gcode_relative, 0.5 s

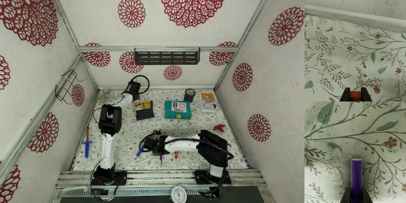R 163 -1 20, 28 -2 -96, 8 -100 5, 12. L 572 211 106, 65 18 -74, 24 -97 -3, 14. Camera -127 54 885, 64 -1 -77, -1 -100 0

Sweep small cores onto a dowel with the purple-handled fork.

T1 G91 G1 X0.2 Y0.9 Z31.2 A0.1 B-0.1 C-0.1 S0.0
T2 G91 G1 X8.1 Y1.9 Z-19.7 A-0.6 B2.1 C0.0 S10.8
